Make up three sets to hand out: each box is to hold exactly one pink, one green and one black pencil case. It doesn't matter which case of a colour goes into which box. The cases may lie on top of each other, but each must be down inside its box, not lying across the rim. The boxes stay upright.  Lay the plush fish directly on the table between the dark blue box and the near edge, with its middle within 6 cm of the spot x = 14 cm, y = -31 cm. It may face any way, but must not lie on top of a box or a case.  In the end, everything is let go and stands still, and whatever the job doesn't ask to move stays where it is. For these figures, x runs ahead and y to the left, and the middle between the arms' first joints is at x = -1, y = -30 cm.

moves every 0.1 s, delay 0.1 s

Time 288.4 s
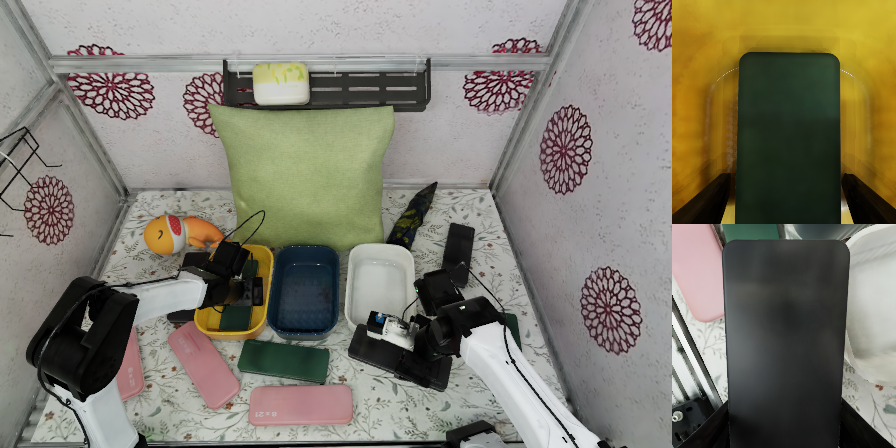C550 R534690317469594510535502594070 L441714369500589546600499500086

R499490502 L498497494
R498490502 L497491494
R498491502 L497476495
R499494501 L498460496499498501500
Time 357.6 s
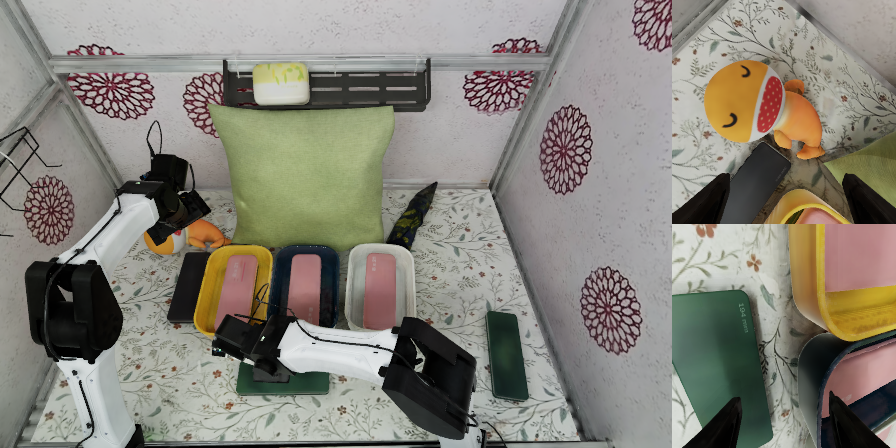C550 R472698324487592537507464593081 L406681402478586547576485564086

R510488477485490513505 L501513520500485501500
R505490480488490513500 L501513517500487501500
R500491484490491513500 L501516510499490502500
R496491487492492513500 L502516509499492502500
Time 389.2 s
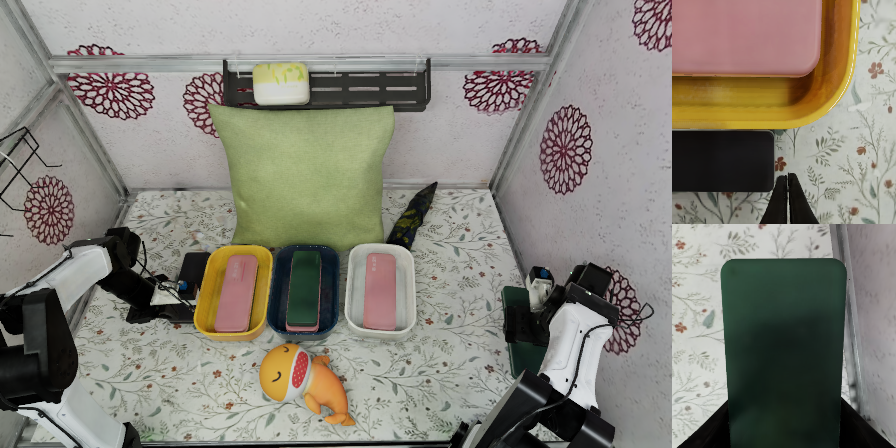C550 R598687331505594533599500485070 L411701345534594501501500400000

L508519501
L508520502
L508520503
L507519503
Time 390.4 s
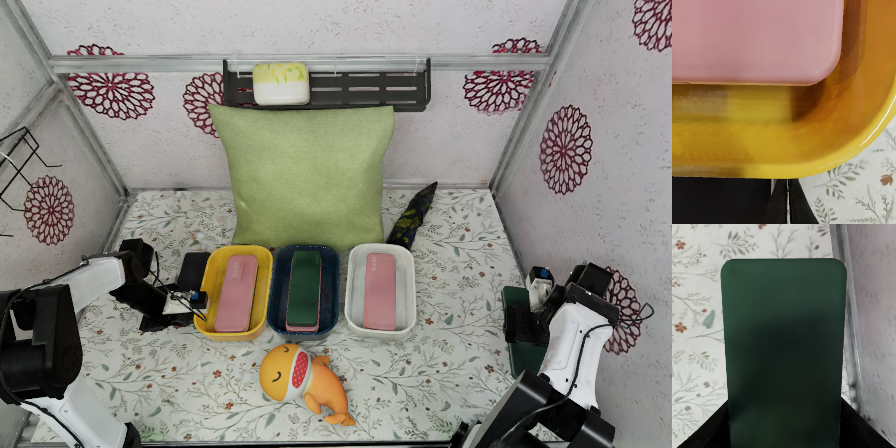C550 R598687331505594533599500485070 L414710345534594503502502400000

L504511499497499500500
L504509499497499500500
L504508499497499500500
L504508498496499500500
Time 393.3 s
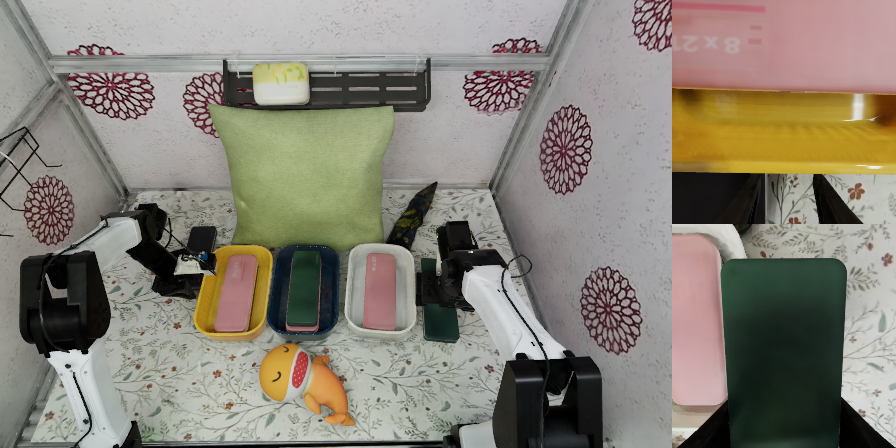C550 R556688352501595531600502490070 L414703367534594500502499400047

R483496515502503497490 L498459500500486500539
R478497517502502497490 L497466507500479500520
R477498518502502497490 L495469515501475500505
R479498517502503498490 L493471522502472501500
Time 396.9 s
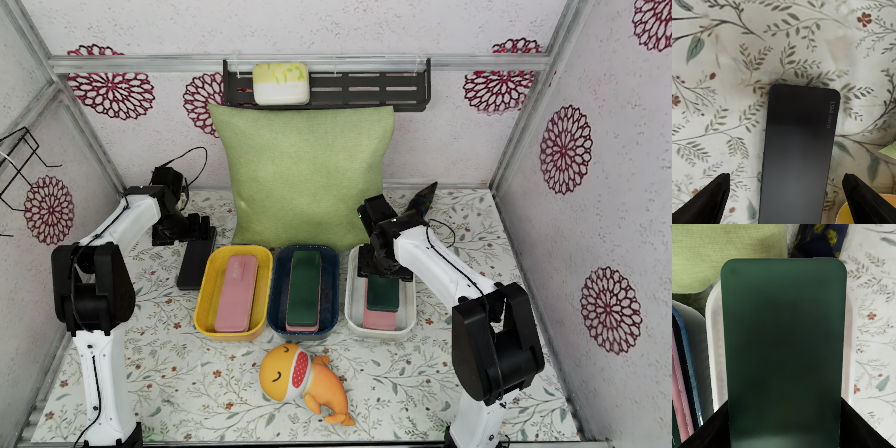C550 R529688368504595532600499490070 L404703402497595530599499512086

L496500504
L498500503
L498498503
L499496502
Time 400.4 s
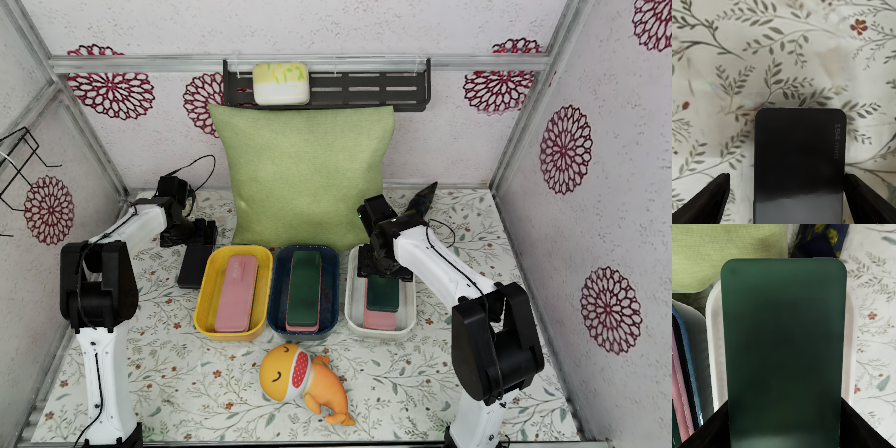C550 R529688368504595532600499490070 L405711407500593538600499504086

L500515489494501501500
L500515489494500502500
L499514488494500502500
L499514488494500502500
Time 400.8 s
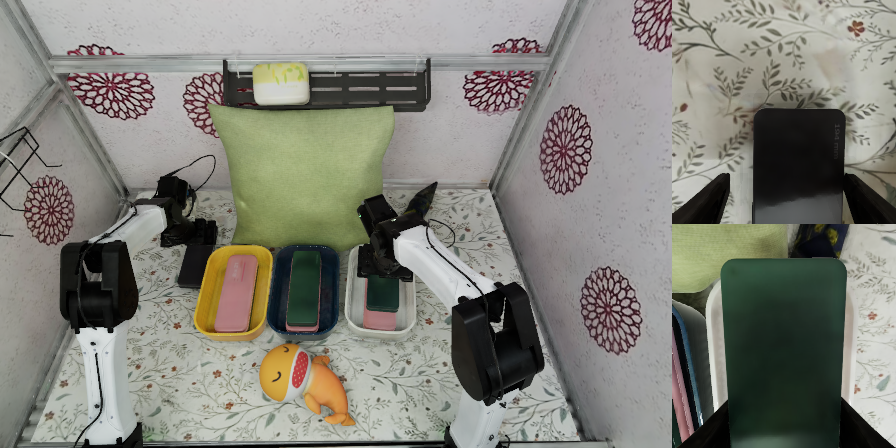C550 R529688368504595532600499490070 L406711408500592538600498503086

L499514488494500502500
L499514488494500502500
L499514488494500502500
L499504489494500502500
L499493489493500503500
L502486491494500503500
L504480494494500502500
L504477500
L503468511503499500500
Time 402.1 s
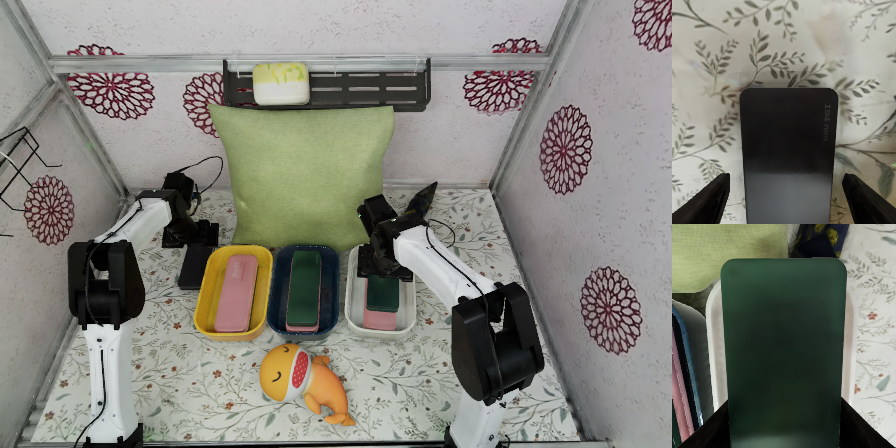C550 R529688368504595532600499490070 L408711404499596526600500502086

L499475512507498499500
L499475513507498499500
L499476512507498499500
L499480510506498499500
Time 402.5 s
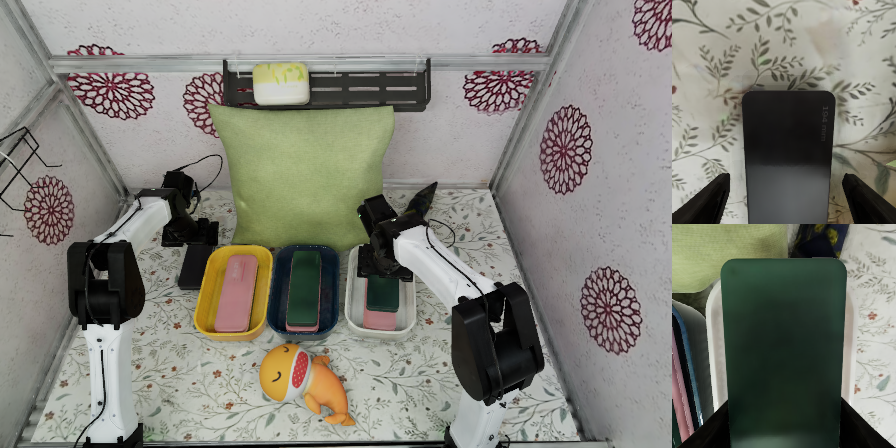C550 R529688368504595532600499490070 L408709405499596528600500502086

L499486505504499500500
L500488504504499500500
L500488504504500500500
L499488504503500500500
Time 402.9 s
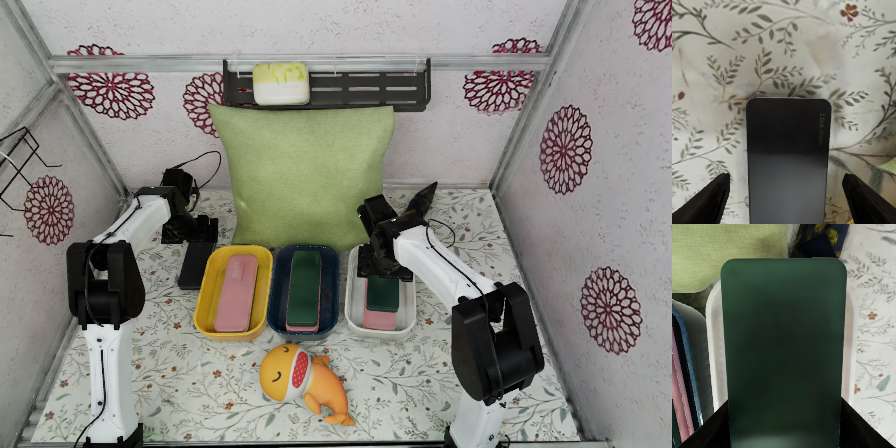C550 R529688368504595532600499490070 L408707406499595530600500503086

L499490503
L500494502
L500498500
hold
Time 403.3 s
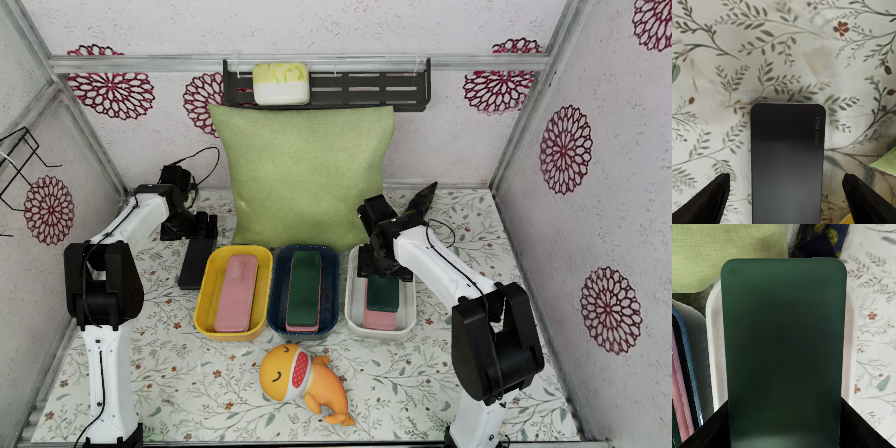C550 R529688368504595532600499490070 L408705407499595532600500503086

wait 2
L500507500
L500513501501500500500
L500517501
L500521499
L500520499
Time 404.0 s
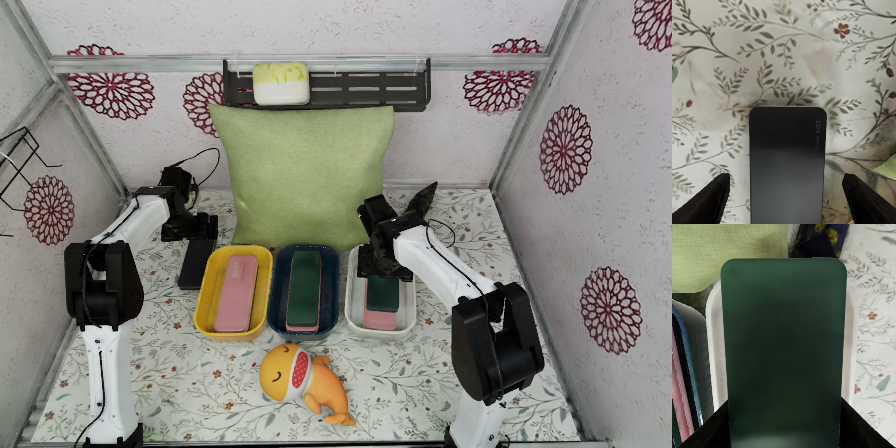C550 R529688368504595532600499490070 L408707407499594533600500503086

L500518499
L500518498
L500519497
L500519497
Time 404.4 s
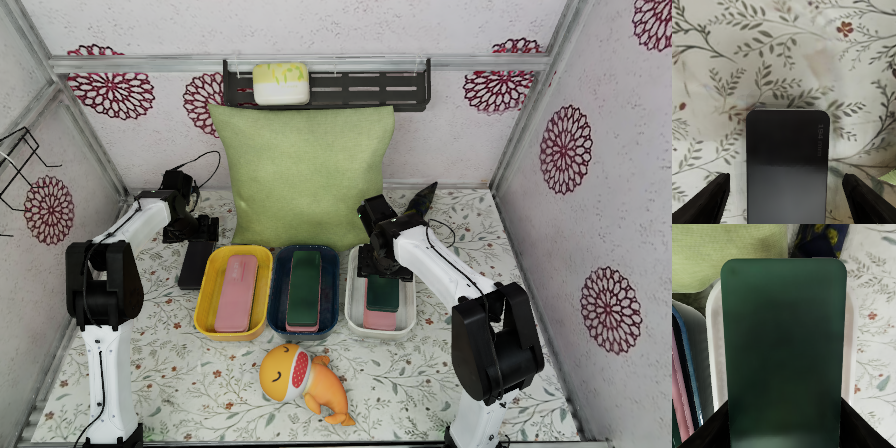C550 R529688368504595532600499490070 L408709408499594535600500503086

L500520496
L499521496497500500500
L499523495496500500500
L500521495496500500500
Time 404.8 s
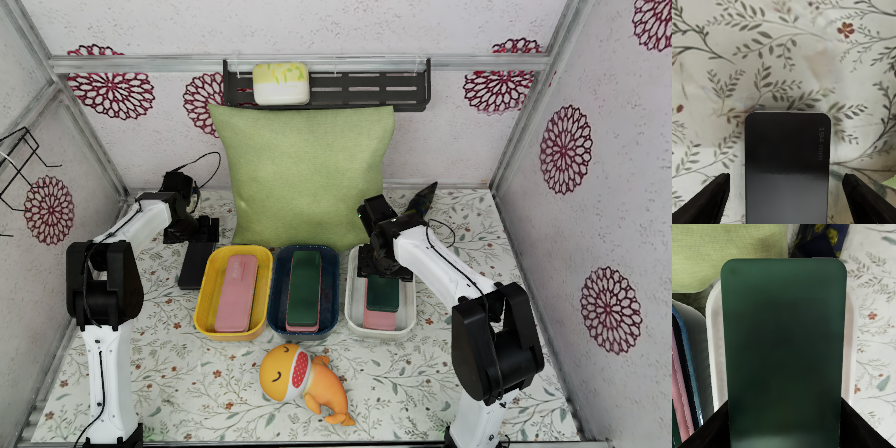C550 R529688368504595532600499490070 L408709408499593536600500503086

L500521494496500500500
L500521494496500500500
L500522494496500500500
L500522494496500500500
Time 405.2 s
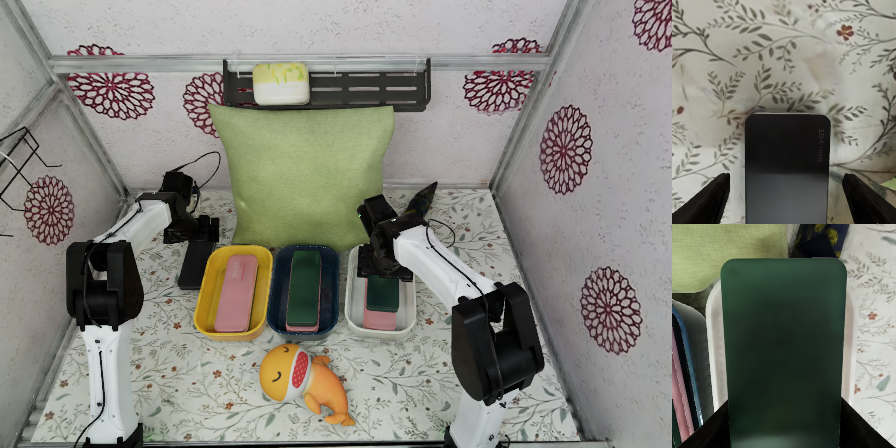C550 R529688368504595532600499490070 L408709409499593536600500503086

L500521493496500500500
L500519494496500500500
L500516496496500500500
L500512498
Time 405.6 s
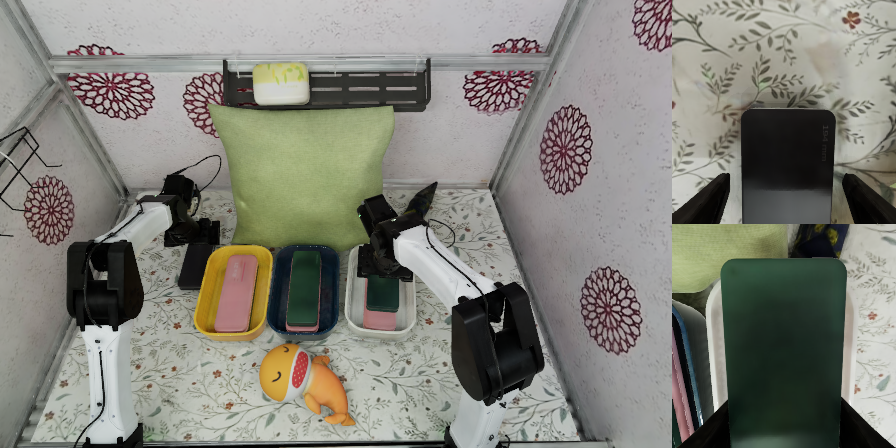C550 R529688368504595532600499490070 L408712407499594534600500503086

L500509498
L500503500
L500498501
L500498501
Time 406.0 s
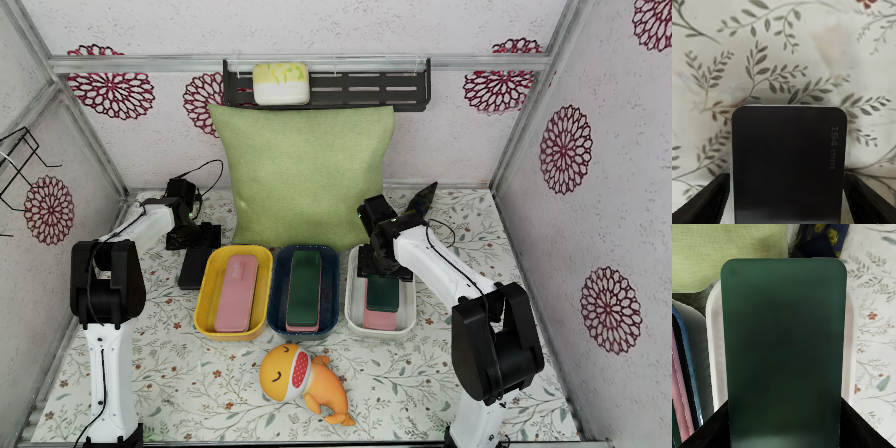C550 R529688368504595532600499490070 L408715407499595532600500503086

L500497501
L500498501
hold
hold
hold
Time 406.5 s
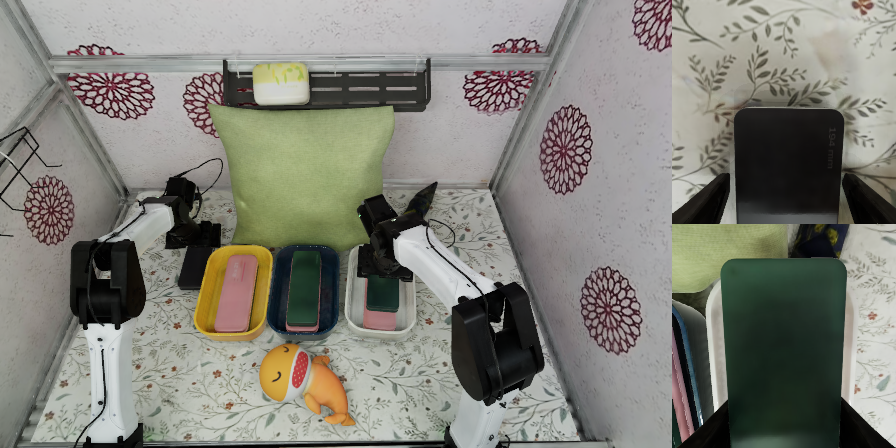C550 R529688368504595532600499490070 L408714407499595533600500503086

hold
hold
hold
hold
R500505499 L501500500501500500460
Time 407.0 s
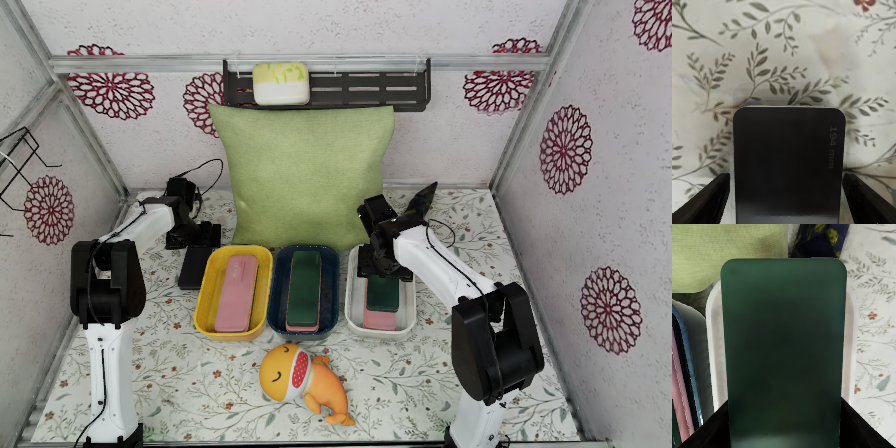C550 R529688368504595532600499490070 L408714407499595532600500503086

R500510498500500501490 L501500500501500500460
R500520498 L500500500501500500460
R501531496 L500500500501500500460
R501536496 L500498500501500500460
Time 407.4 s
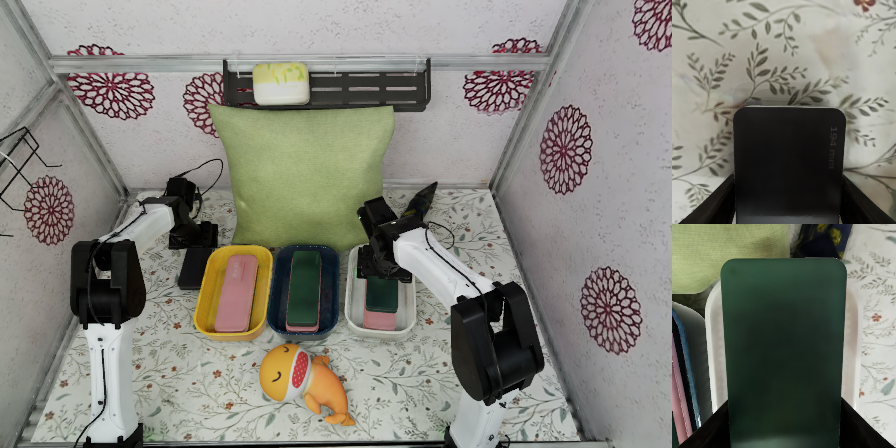C550 R529691368503595532600500491070 L408714407499595532600500503070

R500538499 L500497500
R499533500 L498486502
R499527501 L497475504
R499520501 L498462501
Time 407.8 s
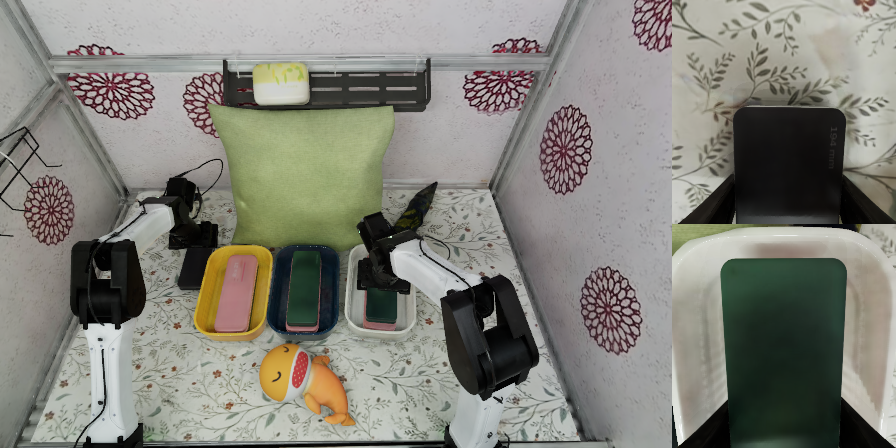C550 R529702367504595531600499491070 L408713407499595532600500503070

R499516500 L499452498
R500513499 L499451491
R501511497 L499445488
R501507496499501500517 L499437489
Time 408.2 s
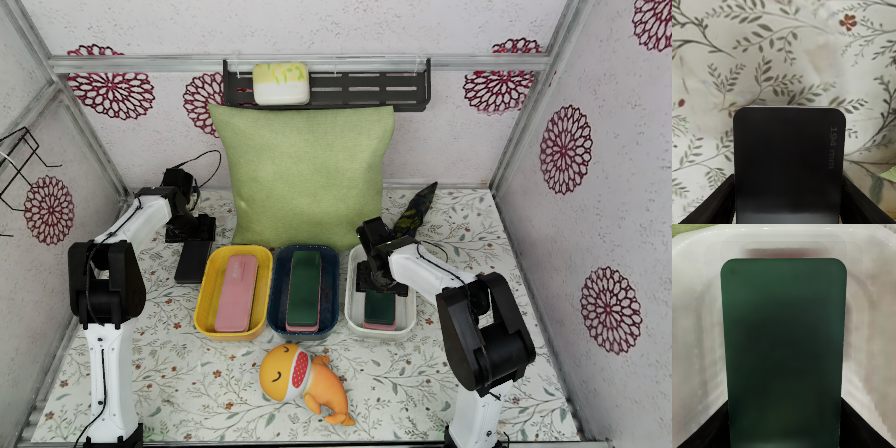C550 R528704369503594533600501491070 L408706406499595530600500503070

R502506494498501500517 L499433491503500500490
R502505494498501500516 L499439491503500500490
R502503494 L499448489
R502498494 L499463488
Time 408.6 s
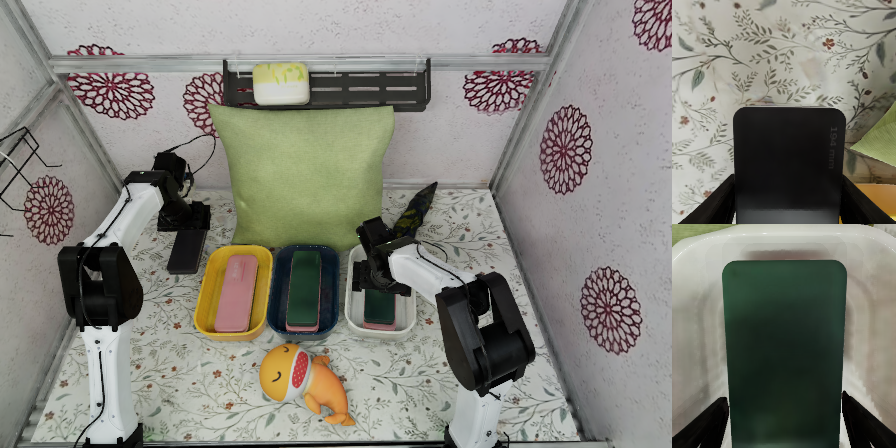C550 R528704369502594534600501491086 L408694406499595532600500503070

R502492494 L500472490
R502483492 L500475494
R501474492 L500475497504500500490
R502478491 L500474499504500500490
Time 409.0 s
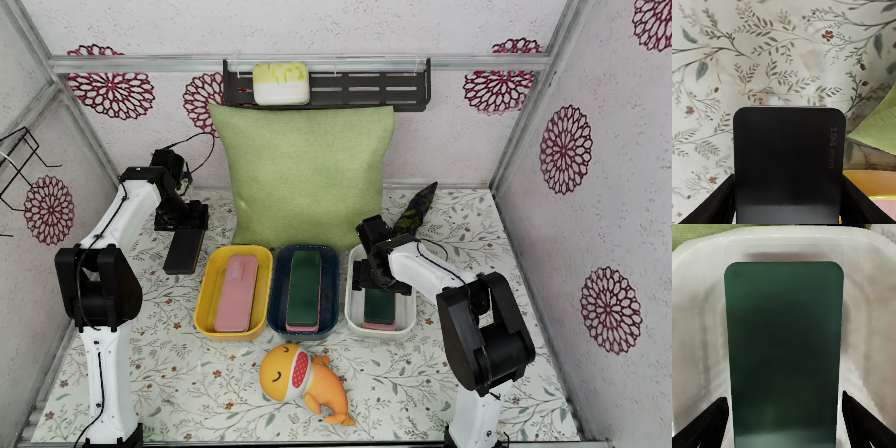C550 R528701369503595532600500491086 L408692404499596529600500503070

R502475489 L500474499505500500490
R502476487 L500476499504500500490
R501476487 L500482500504500500490
R501477488 L500492500
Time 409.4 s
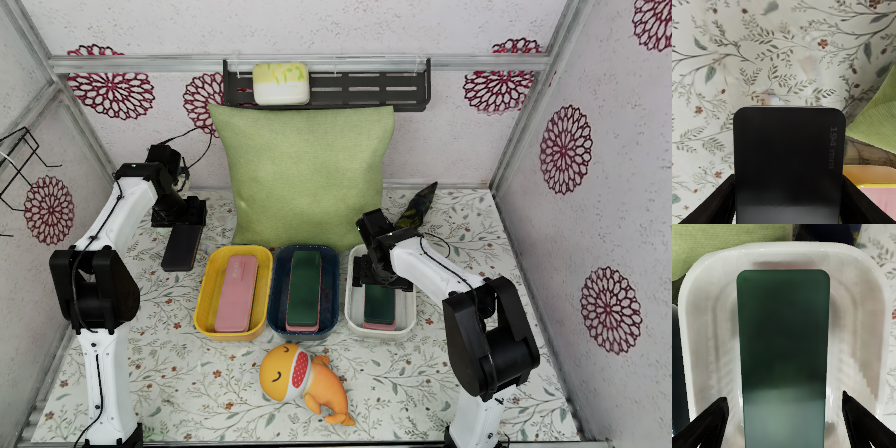C550 R528696367503595532600500491086 L408685404499594533600500503070

R502481489 L500502500
R502483490 L500507500
R502484491 L500507500
R501483491 L500507500
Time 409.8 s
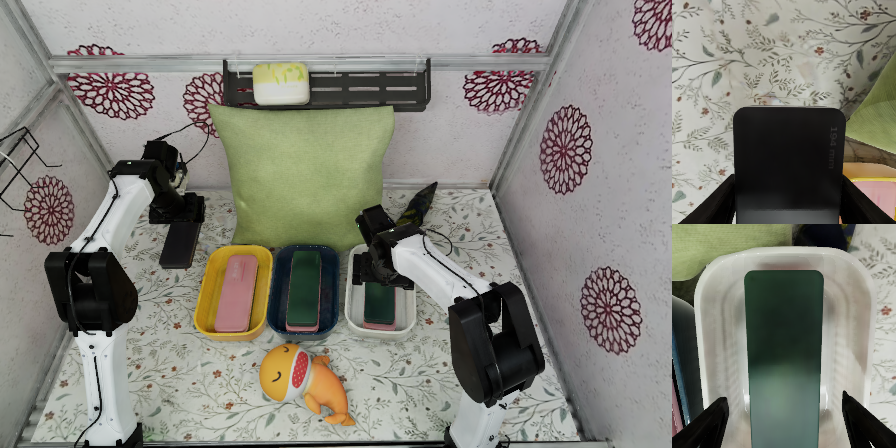C550 R528693366503595532600500491086 L408684404499594534600500503070

R501482491 L500507500
R502484491 L500507500
R502487493 L500507500
R502490493 L500506500
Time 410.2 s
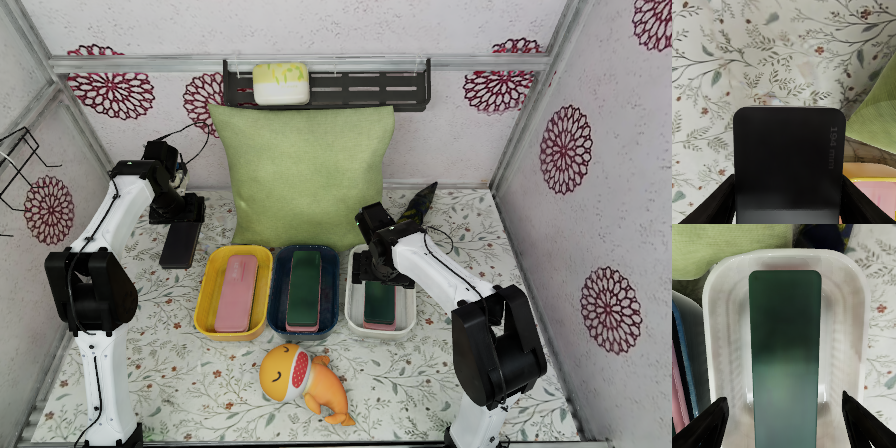C550 R528690365503595531600500491086 L408685403499594534600500503070

R502492494 L500504501
R502492495 L500503501
R502492495 L500503501
R502493496 L500503501
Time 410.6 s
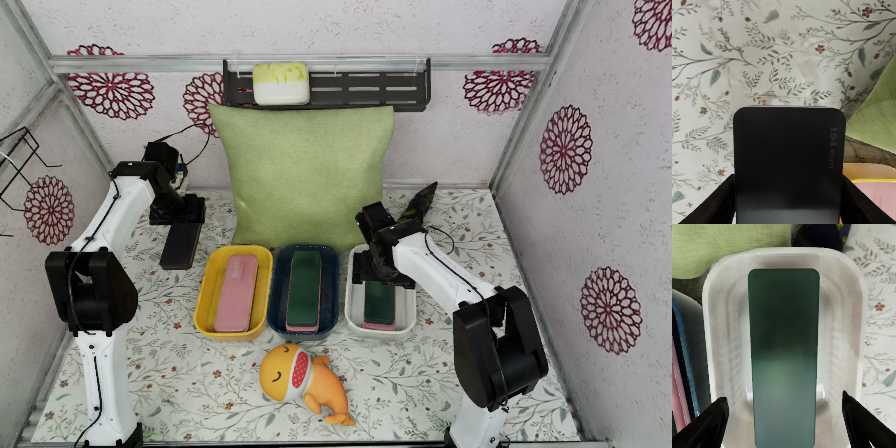C550 R528689365503595531600500491086 L408685403499594533600500503070

R501496497 L500503500
R501499498 L500503500
L500503500
L500503500
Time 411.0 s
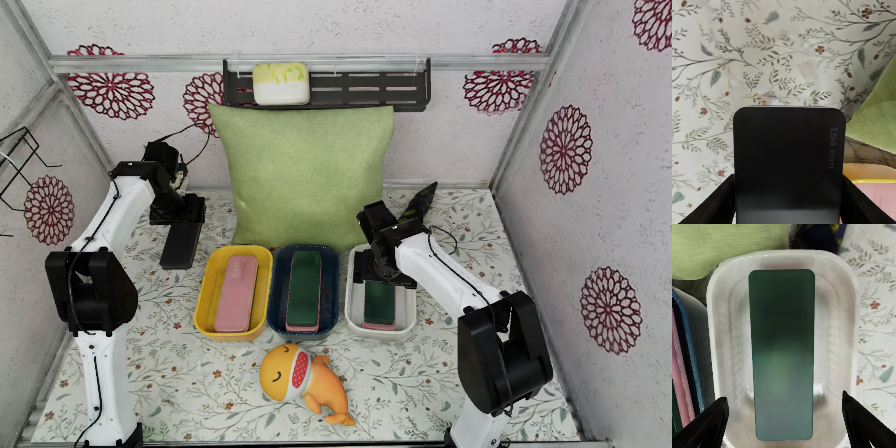C550 R528688364503595532599500490086 L408685404499594534600500503070

L500503500
L500502500
hold
hold
hold
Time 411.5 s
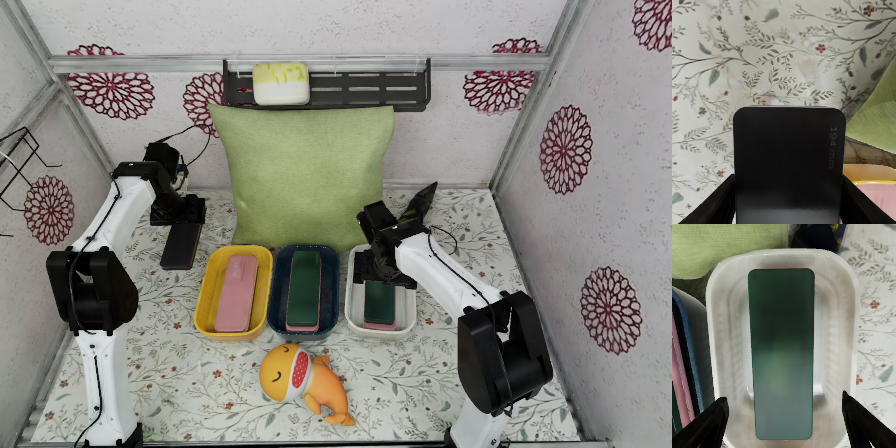C550 R528688364503595532599500490086 L408686404499594533600500503070

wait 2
L509499492
L518500484499501500490
L526499476
L533486474502500500490
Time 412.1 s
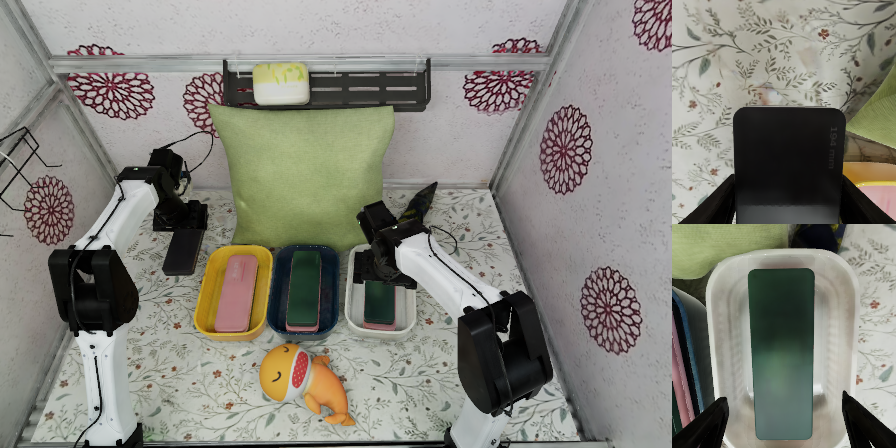C550 R528688364503595532599500490086 L411693399499597526600500503070

L535474477506500500490
L532470479507499500490
L529475479506498500490
L527482477505497500490
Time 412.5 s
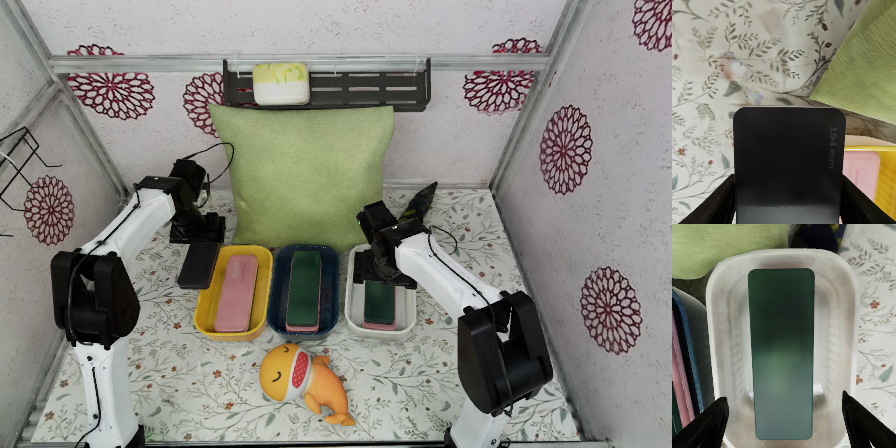C550 R528688364503595532599500490086 L422691392500596526600500500070

L524486477504497500490
L522485479504497500490
L518482484504497500490
L514482486505497500490
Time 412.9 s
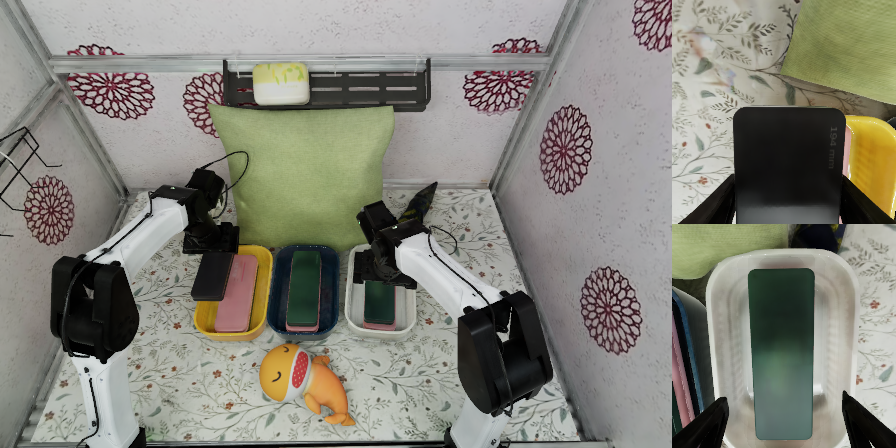C550 R528688364503595532599500490086 L432691384500597525600500500070

L511483488504498501490
L508485488504498501490
L507485490504498501490
L505485489503498500490
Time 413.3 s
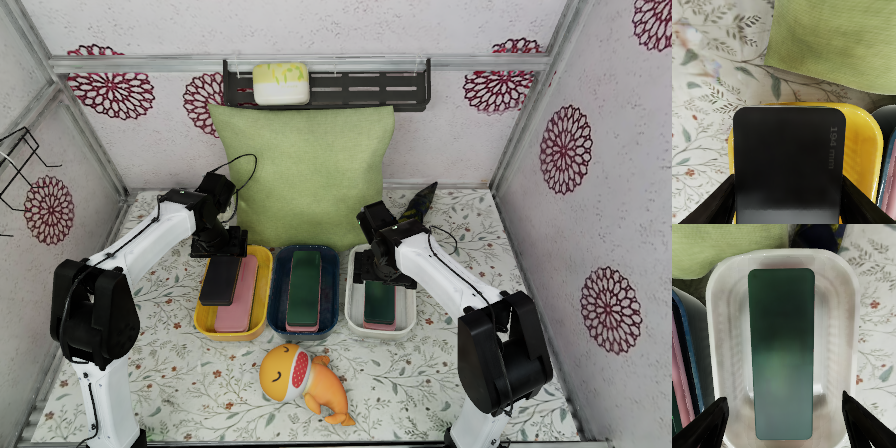C550 R528688364503595532599500490086 L436690381500597525600500500070

L504484491504498500490
L504484492504498500490
L504485491504499500490
L504485492503499500490
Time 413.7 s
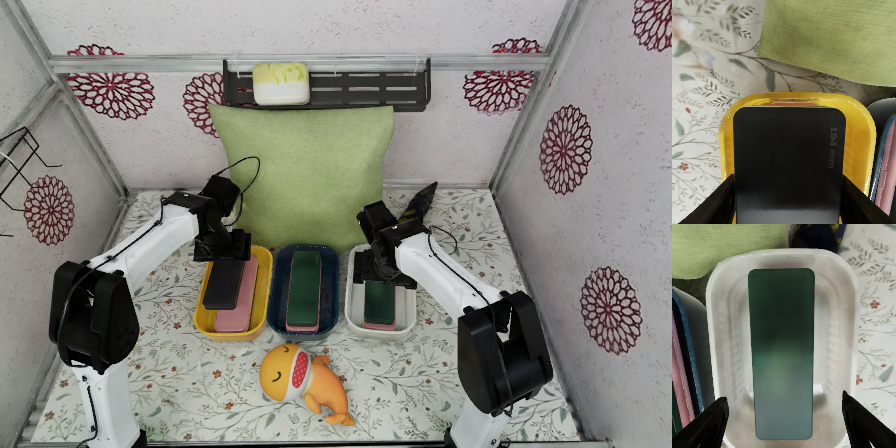C550 R528688364503595532599500490086 L438690379500597525600500501070

L504485492503499501490
L504485492503499501490
L502485493503499501490
L499485494503499501490
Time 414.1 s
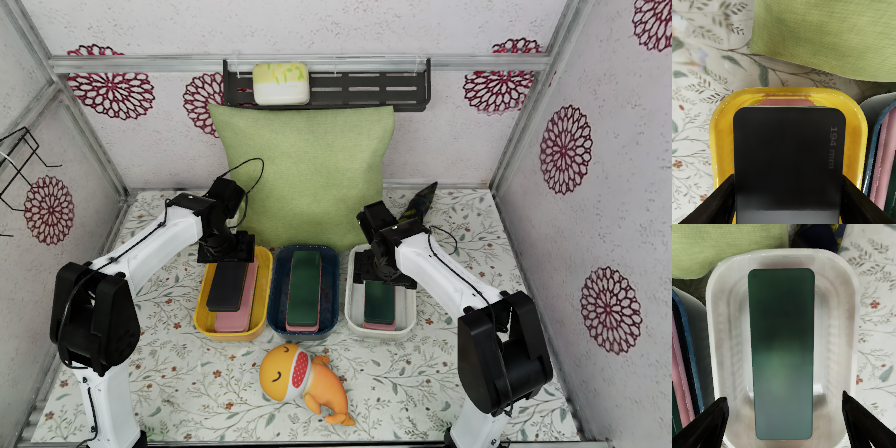C550 R528688364503595532599500490086 L441690378500597525600500500070

L497485494503498501490
L496485495503498501490
L496485495503499501490
L496485494503499500490
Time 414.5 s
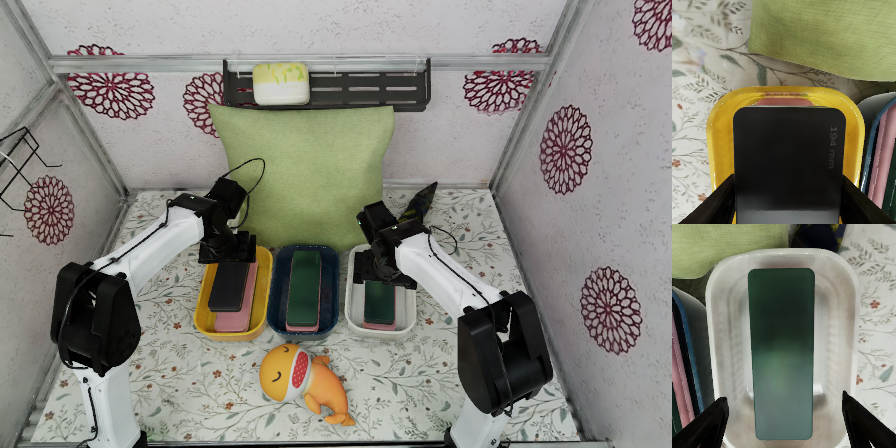C550 R528688364503595532599500490086 L441690378500597526600500501070

L497487495
L498493497
hold
L500505499
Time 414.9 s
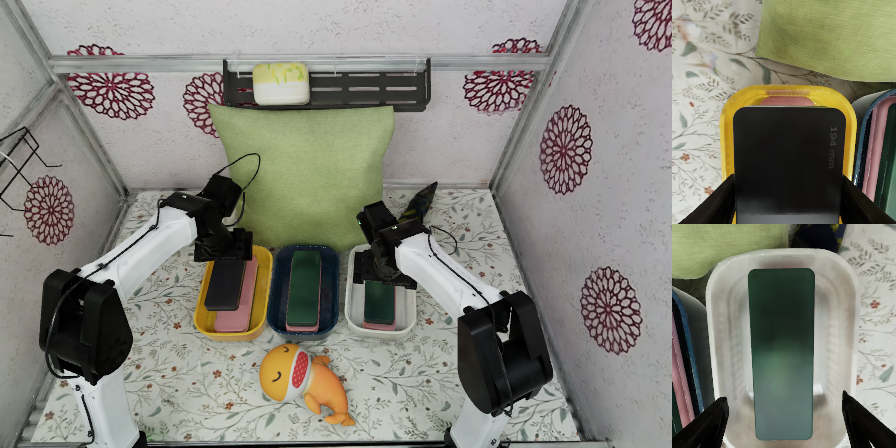C550 R528688364503595532599500490086 L440685377500596529600500502070

L500504499
L501503500
L500503500
L500503500
L500503500
L500503500
L500503500
L500503500
L500502501
L501502501
L501506499
L502511498500500501490
L502522498
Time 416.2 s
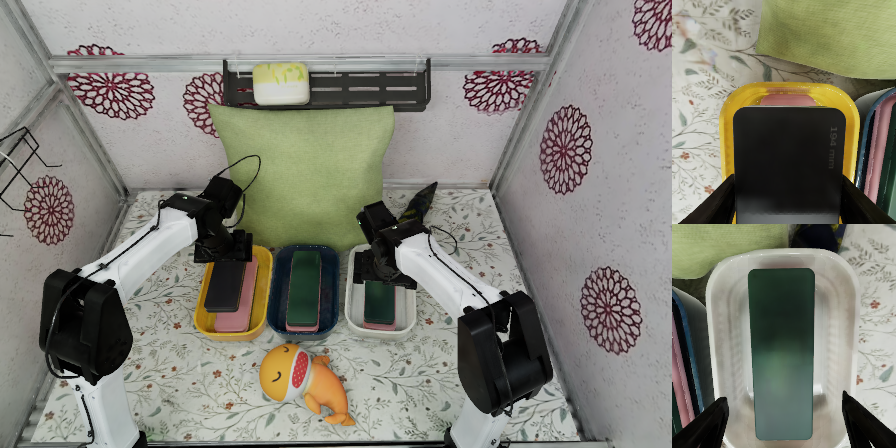C550 R528688364503595532599500490086 L440687375499596527600500502070

L502528501
L502531504
L502532508504500499490
L502527509504500499490
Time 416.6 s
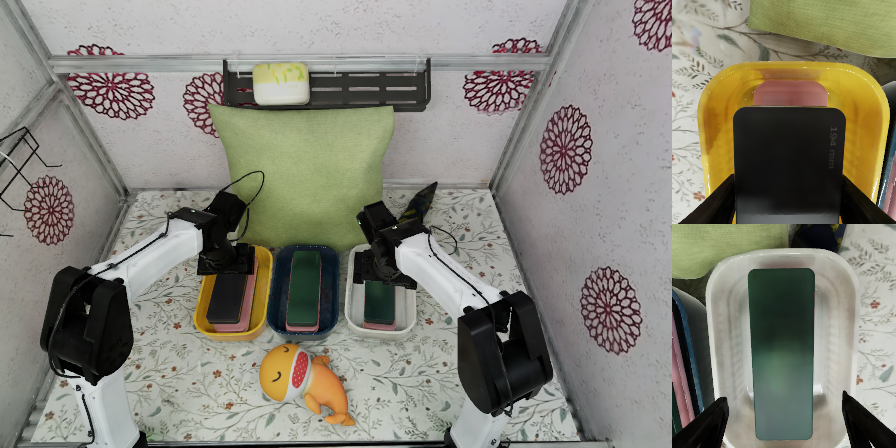C550 R528688364503595532599500490086 L440698373498597525600501501070

L503522510504500499490
L503515510504500499490
L502513509504500499490
L501512505
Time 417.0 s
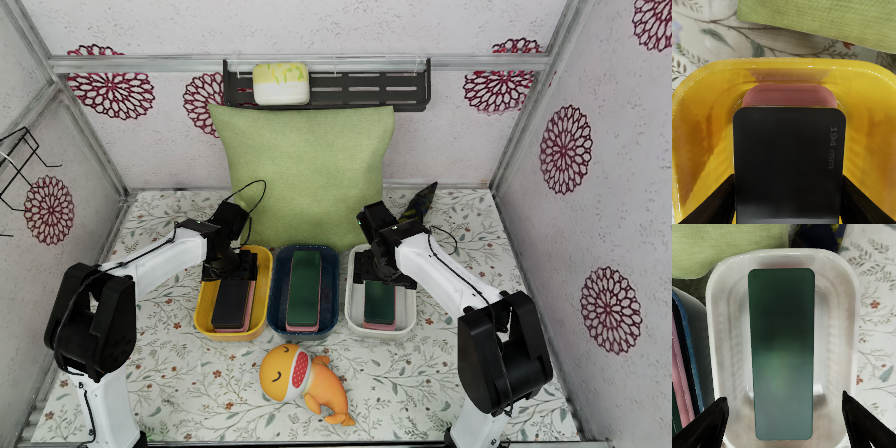C550 R528688364503595532599500490086 L440703375500596529600500501070

L499511502
L499509499498500501518
L499507498497500501517
L499506497497500501516
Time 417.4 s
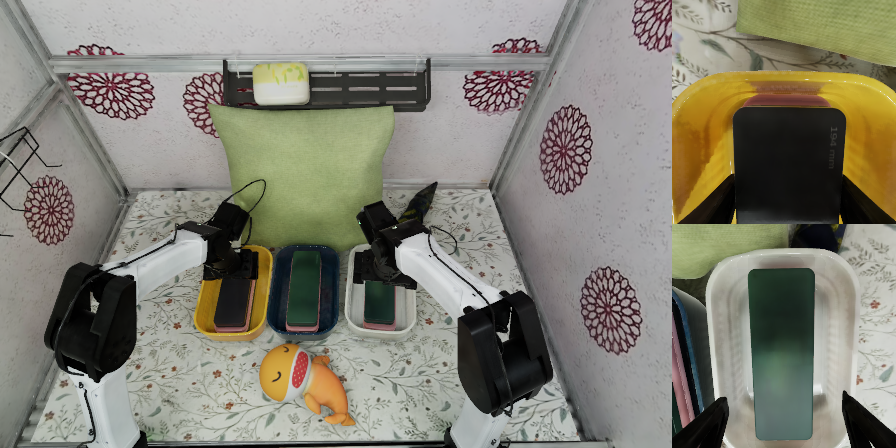C550 R528688364503595532599500490086 L440704376500595530600500501085

L499501498
L500493500
L500487501
L501477501
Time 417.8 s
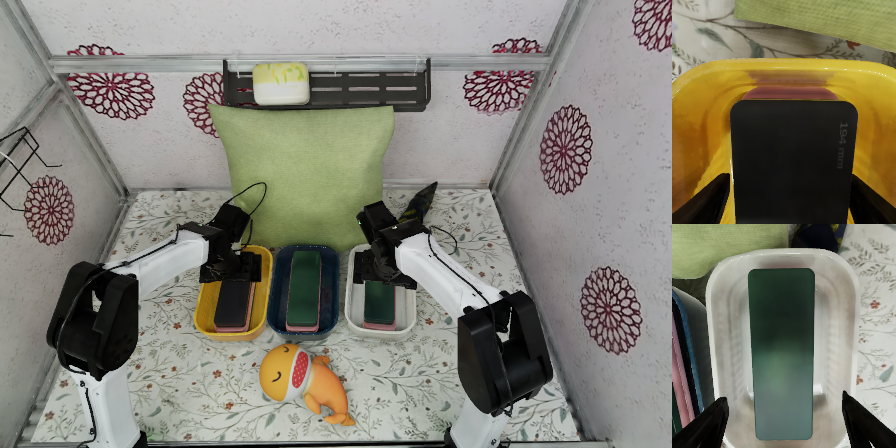C550 R528688364503595532599500490086 L440704374499596527600501501086

L501469500
L501461496
L501454492
L501453491
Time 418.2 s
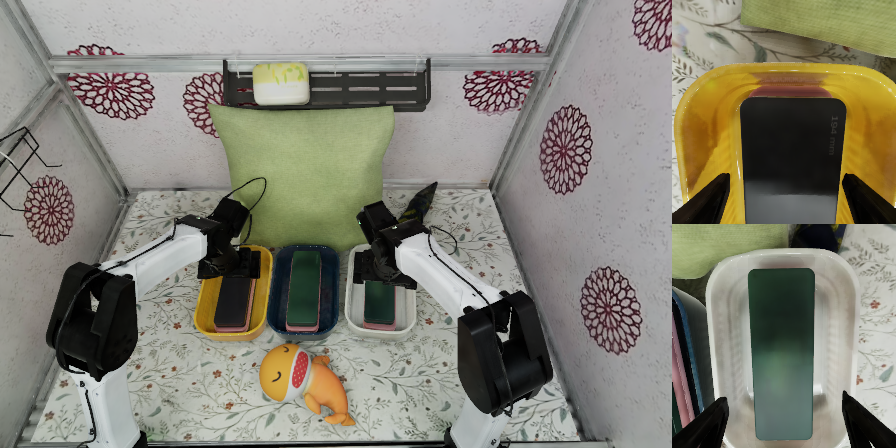C550 R528688364503595532599500490086 L440700374498597526600502501086

L502456492503500499500
L501469495
L500480497
L500486499
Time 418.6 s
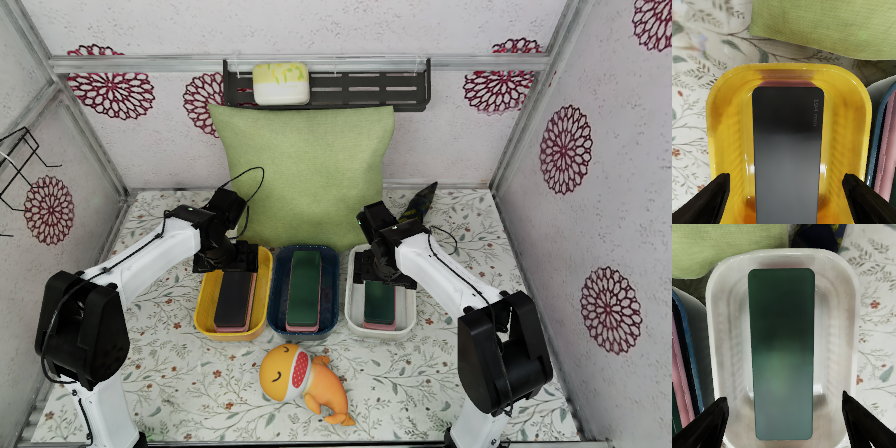C550 R528688364503595532599500490086 L440691372498596526600501501086

L500486500503499499500
L500486502503499499500
L501486502504500499500
L501486502504500499500
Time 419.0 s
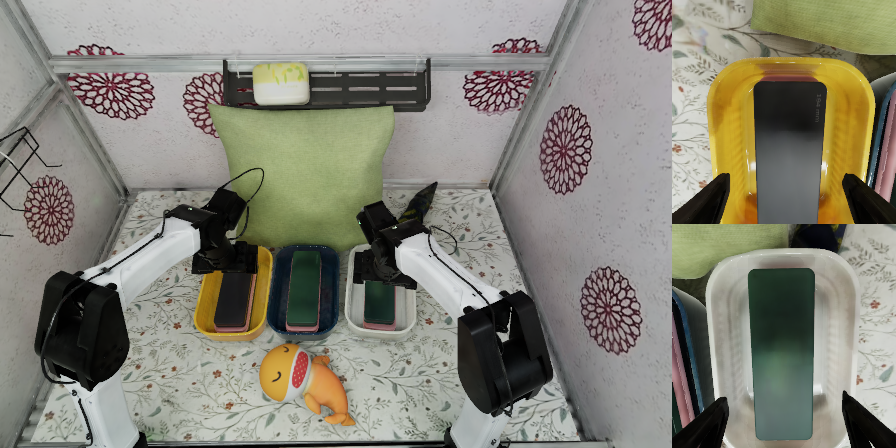C550 R528688364503595532599500490086 L440691371498597526600502501086

L501488503503500499500
L500492502
L500498502
L499502500
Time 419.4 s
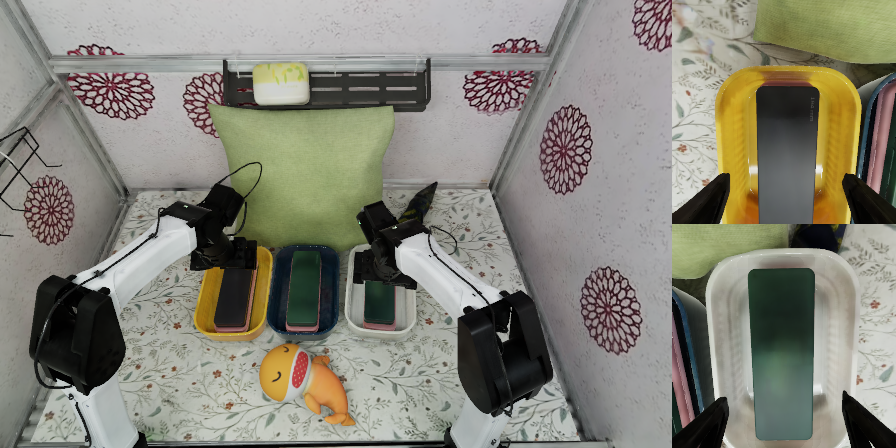C550 R528688364503595532599500490086 L441687372499596529600501501086

L499503500
L500502500
L500502500
L500502500
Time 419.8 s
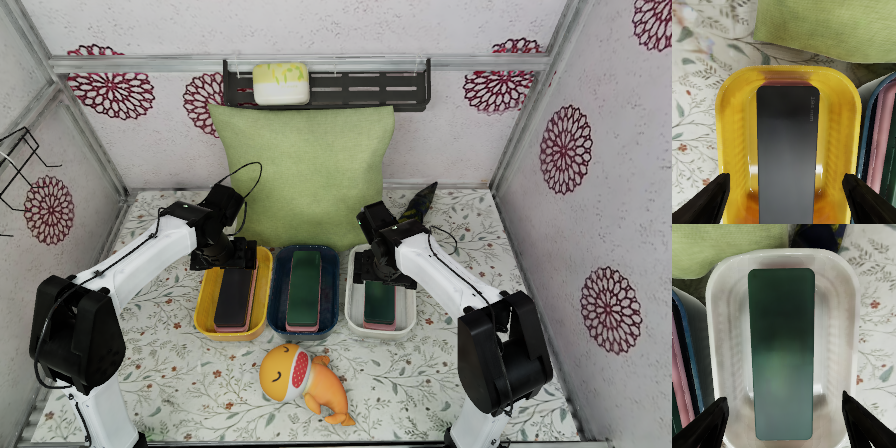C550 R528688364503595532599500490086 L440687372499596529600501501086

L500502500
L500502500
L500502500
L500502500
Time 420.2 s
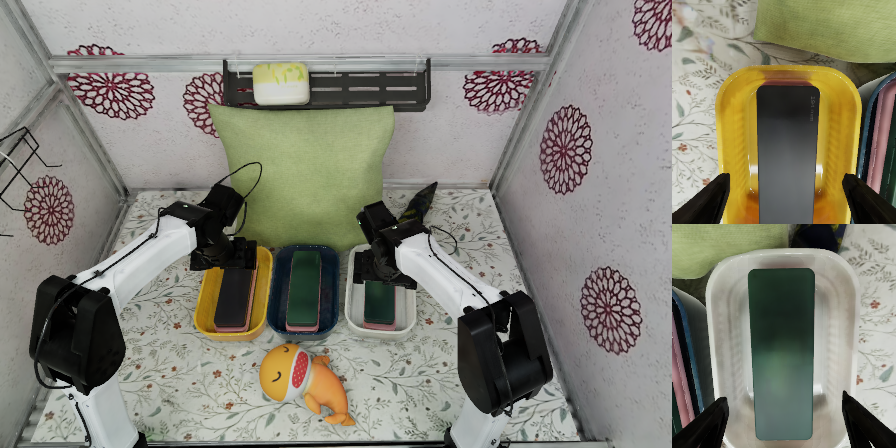C550 R528688364503595532599500490086 L440687372499596528600501501086

L500502500
hold
L500502500
L500502500
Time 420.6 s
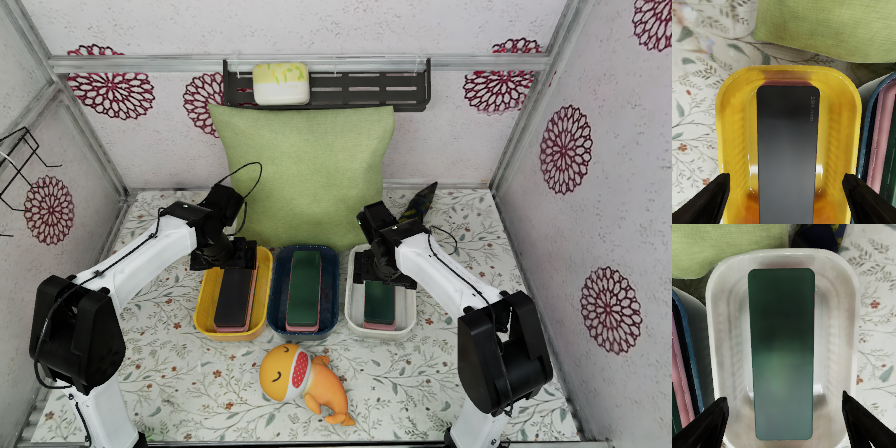C550 R528688364503595532599500490086 L440687372499596528600501501086

done
